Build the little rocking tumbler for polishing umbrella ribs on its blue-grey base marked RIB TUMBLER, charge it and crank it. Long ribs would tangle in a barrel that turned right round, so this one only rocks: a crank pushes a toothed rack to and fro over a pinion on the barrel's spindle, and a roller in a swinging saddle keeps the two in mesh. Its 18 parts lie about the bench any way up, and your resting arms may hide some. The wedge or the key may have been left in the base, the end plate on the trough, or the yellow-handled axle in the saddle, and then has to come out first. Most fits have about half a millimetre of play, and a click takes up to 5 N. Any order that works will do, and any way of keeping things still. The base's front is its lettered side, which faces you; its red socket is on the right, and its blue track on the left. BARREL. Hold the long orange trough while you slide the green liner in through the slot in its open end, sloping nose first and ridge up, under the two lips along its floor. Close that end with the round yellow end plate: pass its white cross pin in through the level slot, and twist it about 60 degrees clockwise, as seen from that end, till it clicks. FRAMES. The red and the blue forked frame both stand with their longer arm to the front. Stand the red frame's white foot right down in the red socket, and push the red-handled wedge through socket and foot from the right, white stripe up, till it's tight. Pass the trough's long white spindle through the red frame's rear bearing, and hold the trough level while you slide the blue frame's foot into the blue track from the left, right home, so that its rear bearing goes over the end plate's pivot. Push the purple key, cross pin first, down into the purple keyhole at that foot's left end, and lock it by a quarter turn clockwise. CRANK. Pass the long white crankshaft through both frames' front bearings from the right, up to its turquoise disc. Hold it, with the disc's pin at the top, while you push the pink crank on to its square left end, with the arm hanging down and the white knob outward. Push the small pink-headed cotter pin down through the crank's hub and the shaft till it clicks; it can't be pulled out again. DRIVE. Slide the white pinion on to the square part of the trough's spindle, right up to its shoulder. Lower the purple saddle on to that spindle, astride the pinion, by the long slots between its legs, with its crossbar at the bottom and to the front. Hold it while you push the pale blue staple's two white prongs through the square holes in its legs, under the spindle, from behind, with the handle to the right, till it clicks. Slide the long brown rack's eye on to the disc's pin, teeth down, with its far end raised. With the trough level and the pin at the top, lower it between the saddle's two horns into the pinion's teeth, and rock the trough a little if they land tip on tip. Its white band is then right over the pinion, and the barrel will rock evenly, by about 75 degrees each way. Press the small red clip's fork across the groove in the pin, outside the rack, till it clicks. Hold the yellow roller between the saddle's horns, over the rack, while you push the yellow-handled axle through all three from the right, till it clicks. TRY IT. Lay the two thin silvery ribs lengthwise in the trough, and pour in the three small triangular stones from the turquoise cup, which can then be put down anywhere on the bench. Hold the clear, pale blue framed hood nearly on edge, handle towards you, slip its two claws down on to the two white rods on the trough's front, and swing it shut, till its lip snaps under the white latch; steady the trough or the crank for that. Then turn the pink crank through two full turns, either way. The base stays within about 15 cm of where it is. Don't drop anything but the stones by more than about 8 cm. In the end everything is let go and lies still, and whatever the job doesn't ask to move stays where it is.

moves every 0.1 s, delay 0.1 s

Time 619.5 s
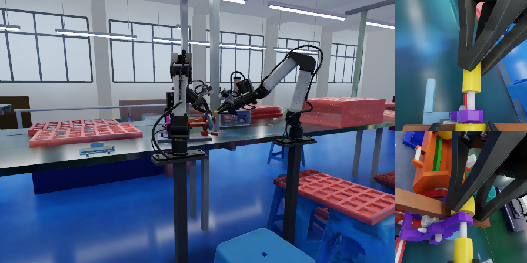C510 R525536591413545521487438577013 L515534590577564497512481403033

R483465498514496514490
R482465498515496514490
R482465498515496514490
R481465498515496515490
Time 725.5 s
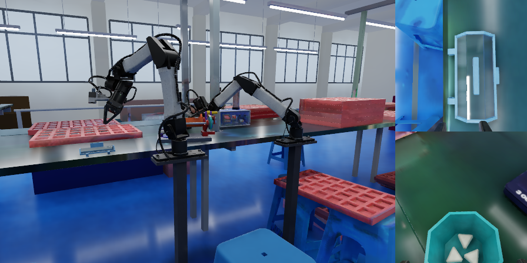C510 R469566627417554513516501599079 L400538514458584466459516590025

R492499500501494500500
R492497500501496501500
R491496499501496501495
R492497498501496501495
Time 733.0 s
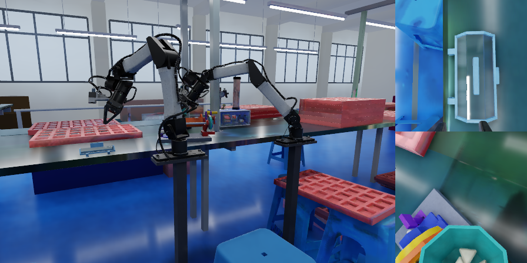C510 R476539590444582511559529576056 L400538514458584466459516590025

R526463474498521499500
R525464479499520499500
R525462480500519500500
R524462484500518501500
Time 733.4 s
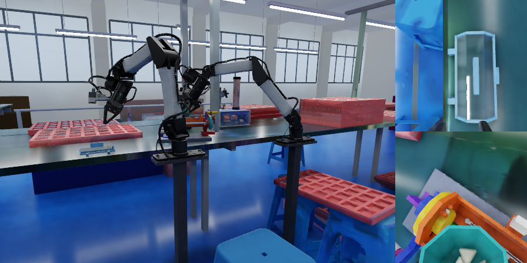C510 R480536579450586514569529566056 L400538514458584466459516590025

R523462488501517501500
R520461492502514503500
R514465495503512505500
R509467497503510507500
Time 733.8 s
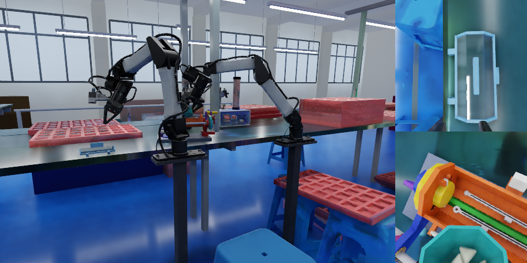C510 R484535573455588517576528559056 L400538514458584466459516590025

R508471500504508507500
R508476502504506506500
R506478505504505506500
R503477506504504507500
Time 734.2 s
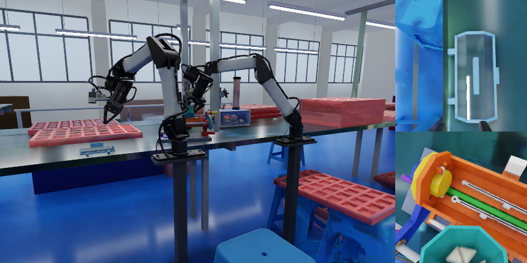C510 R487537572458589518578526557056 L400538514458584466459516590025

R501475506504504508500
R501476507504504508500
R501476507504504507500
R501474507504504507500
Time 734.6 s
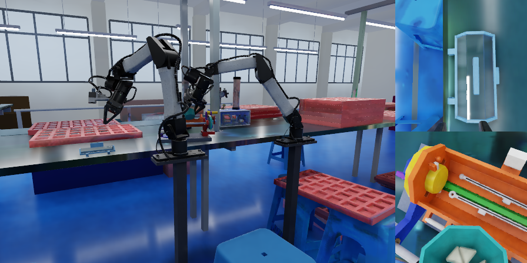C510 R487538571457589518578526557056 L400538514458584466459516590025

R501473507504504507500
R501473508504504507500
R501473508504504507500
R501473508504504507500
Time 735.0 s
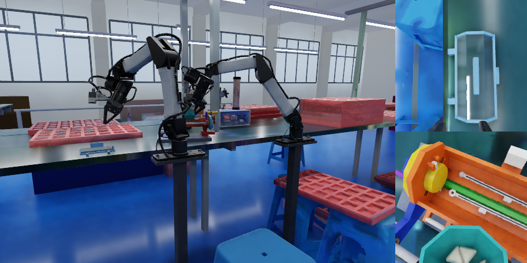C510 R487538571457588518578526557056 L400538514458584466459516590025

R500474507504503507500
R498479505503503506500
R498489503502502504500
R498499502
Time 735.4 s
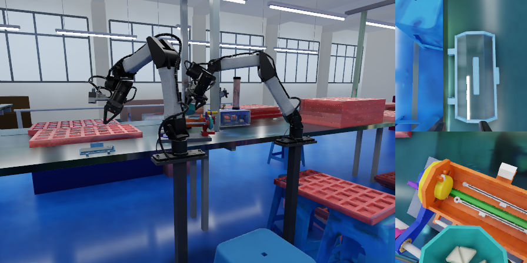C510 R487530573452585523578530555056 L400538514458584466459516590025

R499504501
R500504500
R500504499
R500504499
R500503499
R500503499
R500503499
R500503500
R500503500
R499502499
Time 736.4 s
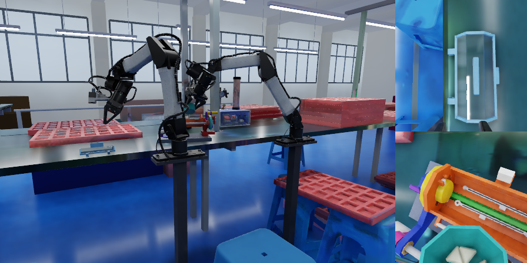C510 R487531573452585523578530555056 L400538514458584466459516590025

R499502499
R499502499
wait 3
R501503498495501498500
R502504497490503497500
R501505495486504497500
R502505494484505496500
R504507496479506495500
R505508497475508494500
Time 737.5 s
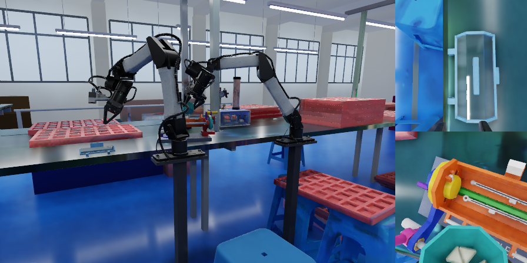C510 R485530571451586515580537548056 L400538514458584466459516590025

R505508497473508495500
R505508496472508495500
R505508494471507495500
R503507493471507497500
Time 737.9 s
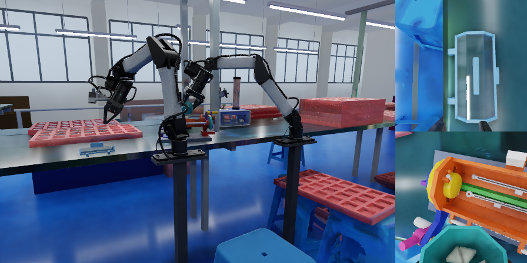C510 R484530573452588500583546531056 L400538514458584466459516590025

R503506494471506498500
R503506494471506498500
R501505494471505499500
R500505493470504500500
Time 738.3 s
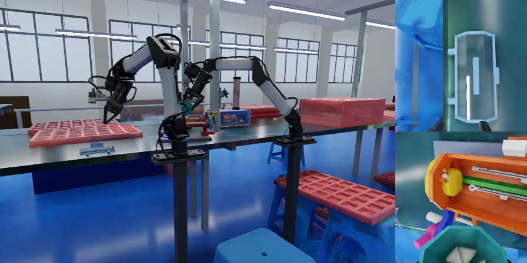C510 R483530574450585484584552513056 L400538514458584466459516590025

R499504493470503501500
R497503494470502502500
R495506494470501502500
R495509494470501502500
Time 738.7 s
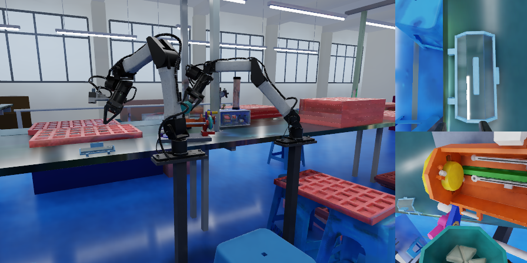C510 R482529574446578467583556496056 L400538514458584466459516590025

R496507494471499502500
R497504494472498503500
R496502495475497503500
R496500495478497503500
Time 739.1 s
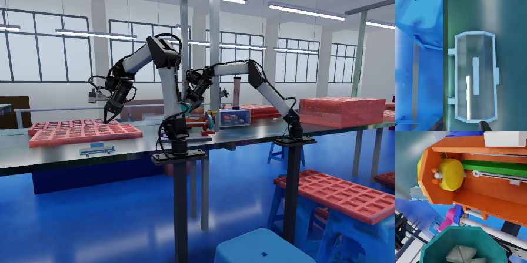C510 R481530575444568452581555482056 L400538514458584466459516590025

R496499494480497502500
R495495495480497503500
R495491496481498505500
R496489498481498505500
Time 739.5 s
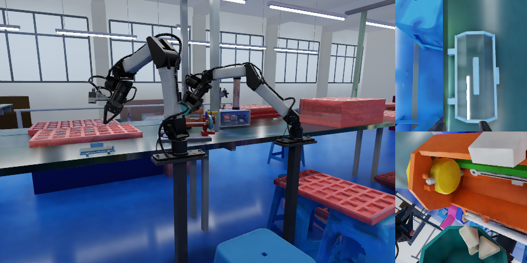C510 R480531575444560443581553475056 L400538514458584466459516590025

R497490499480498505500
R498494498480497504500
R498497498480497503500
R498497498480497503500
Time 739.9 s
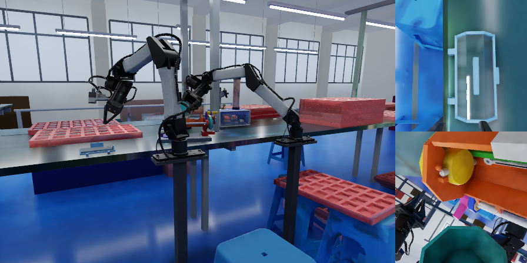C510 R479529576441550437579553468056 L400538514458584466459516590025

R498496498479497503500
R498495498479497504500
R500499499480497502500
R502505500481497501500
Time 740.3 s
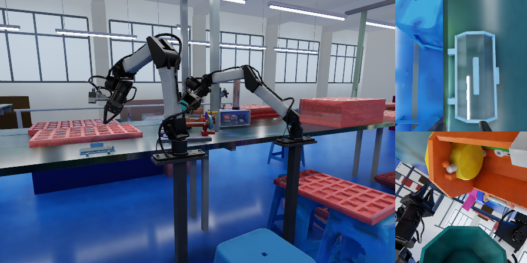C510 R477527576439540432577551461056 L400538514458584466459516590025

R503506499485497500500
R504506498487497499500
R504504497490497499500
R504504497491497499500
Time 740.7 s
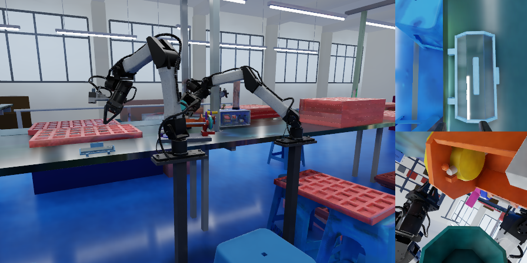C510 R477527577438535430576549458056 L400538514458584466459516590025

R505505497492497499500
R505505497492497499500
R504505497493497499500
R503504498494498499500
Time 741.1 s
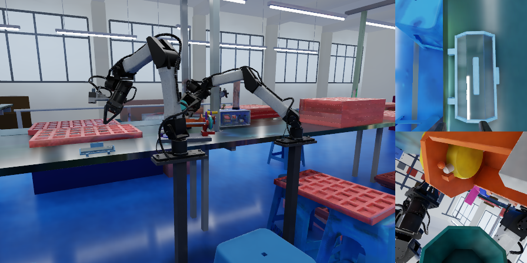C510 R477528577440532427577547457056 L400538514458584466459516590025

R502501498496498499500
R502498498
R501497499
R501496500
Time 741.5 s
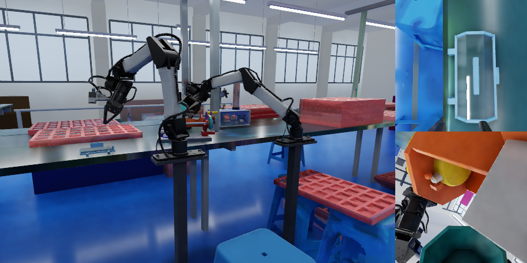C510 R478529576441530425578545456056 L400538514458584466459516590025

R501495500
R501496500
R500497500
hold
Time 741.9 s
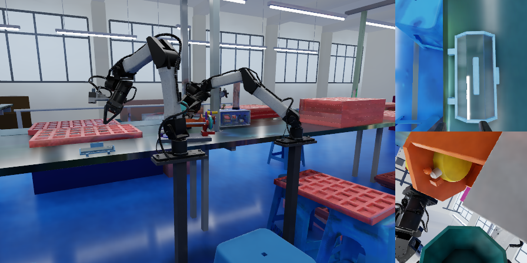C510 R478528576441530425578544456056 L400538514458584466459516590025

hold
hold
hold
hold
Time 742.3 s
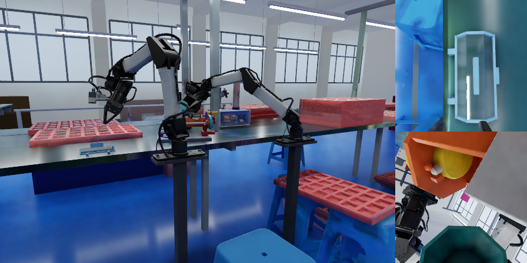C510 R478528576441530425578544456056 L400538514458584466459516590025

R502505500509501498500 L493510502503501502500
R505509500517501496500 L485520504505502504500
R506509500524501495500 L483530503506502503500
R506506499529501494500 L481535502507502503500
R506503497531501495500 L481537502507502502500
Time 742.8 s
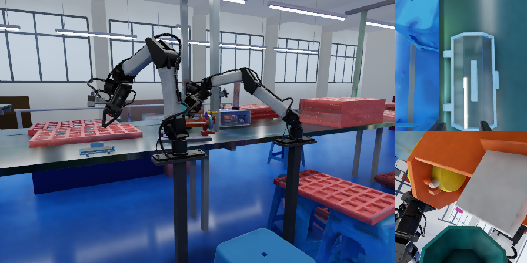C510 R479532578442543431580547462056 L397544513456584468459513590025

R507499494532500495500 L481538503506502502500
R509493494532500496500 L482534501505502501500
R511486496533500497500 L483530500504502501500
R513483498533500497500 L486524499503502501500
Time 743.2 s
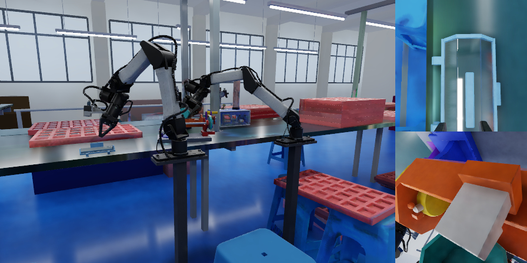C510 R480536576446563444583550477056 L393553511456585470459510590025

R514485499533499496500 L489522499
R514488500533498495500 L492518500502502500500
R514489501533497495500 L494516500
R512484502533496497500 L495513500
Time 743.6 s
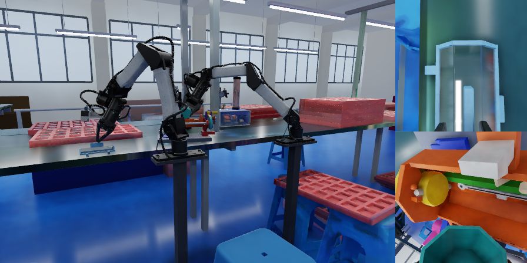C510 R483538574452579461586550494056 L391557510456585471459510591025

R510477503533496499500 L497512500501501499500
R508472504530496501500 L499511500
R506471505526496503500 L500511500
R504469506523497504500 L500509500
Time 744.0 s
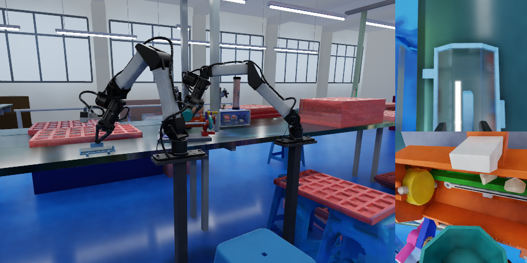C510 R485539572458588476588545512056 L391558509455585471459510591025

R502468507522497505500 L500509501
R502469507522497505500 L500509501
R501468506522497506500 L499509501
R502467505522496506500 L499509501
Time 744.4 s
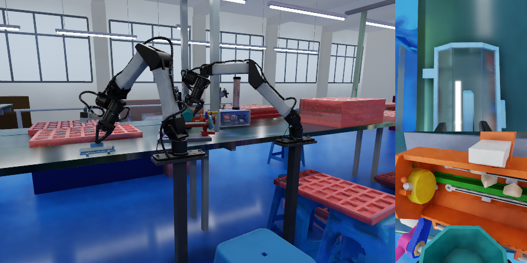C510 R485539572460590487588543522056 L391558509455585471459510591025

R502468506522496506500 L500508501
R502472506522497506500 L500505500
R502476506522497505500
R500478507522497506500
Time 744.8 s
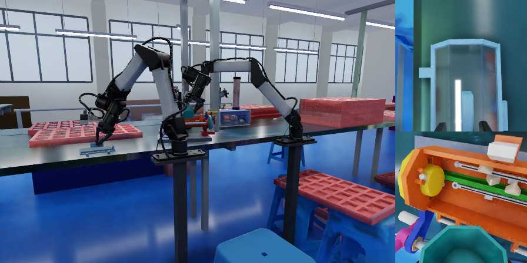C510 R486536572460592497586538534056 L391560509456585472460509591025

R497475508522497508500
R496473509522497509500
R495470509522497510500
R496471507520497510500
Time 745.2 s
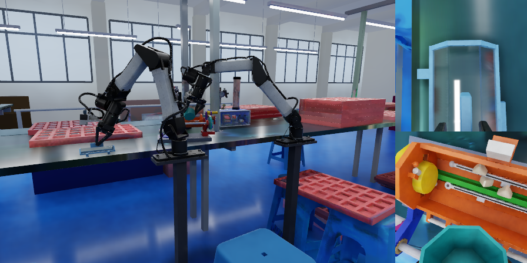C510 R487538572461592506584533544056 L391560510456585472460509591025

R498473505519497509500
R498473505516499509500
R496473506513500510500
R495472508510502510500
